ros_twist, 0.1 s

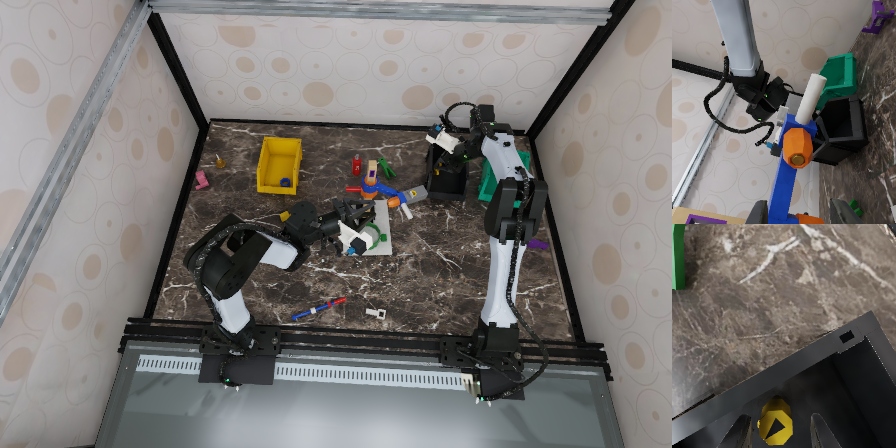R 558 -236 63, 30 41 -86, 83 -55 3, 34. L 304 -12 189, 41 -91 1, -26 -13 -96, 37. Camera -156 48 978, 46 3 -89, 5 -100 0

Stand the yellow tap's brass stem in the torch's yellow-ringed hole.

right_twist: {linear: {x: -0.007, y: 0.000, z: -0.011}, angular: {x: 0.00, y: 0.00, z: 0.00}}
right_gripper: {position: 0.033}
left_twist: {linear: {x: 0.000, y: 0.000, z: 0.000}, angular: {x: 0.00, y: 0.00, z: 0.00}}
left_gripper: {position: 0.037}
